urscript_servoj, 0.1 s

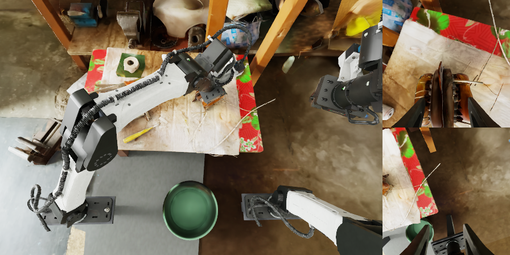R joints -6 72 88 -85 5 12, 241 -353 595, 35 -14 -93, -33 -94 1, 45. L joints -49 128 113 -42 -2 20, 376 -113 440, 38 -38 -84, -88 -42 -21, 56. Camera 0 3 1039, 36 -6 -93, -2 -100 6
servoj([-0.1134, 1.2481, 1.5358, -1.4815, 0.0924, 0.2027]) # right
rq_move(134) # right
servoj([-0.8534, 2.2324, 1.9715, -0.7336, -0.0378, 0.3433]) # left
rq_move(102) # left

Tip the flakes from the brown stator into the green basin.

servoj([-0.1212, 1.2485, 1.5367, -1.4606, 0.0794, 0.1967]) # right
rq_move(131) # right
servoj([-0.8513, 2.2400, 1.9804, -0.7731, -0.0444, 0.3397]) # left
rq_move(103) # left
